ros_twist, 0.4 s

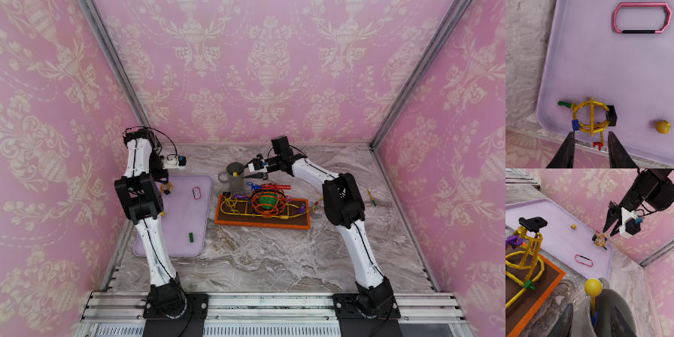R 446 94 150, -13 96 -26, 82 26 52, 35. L 460 436 92, 5 -7 -100, -95 -32 -3, 32. Camera -120 58 882, 63 0 -78, 0 -100 0

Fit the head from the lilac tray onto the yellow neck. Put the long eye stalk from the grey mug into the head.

right_twist: {linear: {x: -0.006, y: 0.016, z: -0.005}, angular: {x: 0.00, y: 0.00, z: -0.01}}
right_gripper: {position: 0.036}
left_twist: {linear: {x: 0.001, y: -0.005, z: -0.017}, angular: {x: 0.01, y: 0.01, z: 0.00}}
left_gripper: {position: 0.026}
